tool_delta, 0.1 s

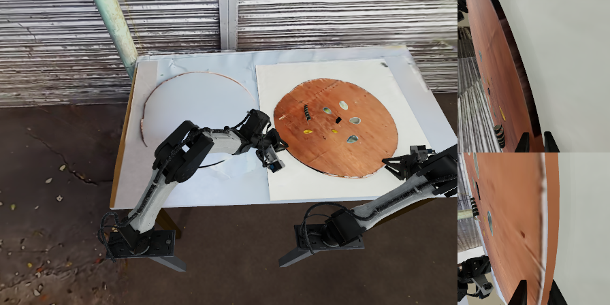R 566 832 415, -61 55 57, 40 84 -37, 17. L 205 834 485, 84 53 11, -52 85 -10, 13. Camera 860, 0 88 48, 100 0 0

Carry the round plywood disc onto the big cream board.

R502499499504502502483 L511511511499506503487
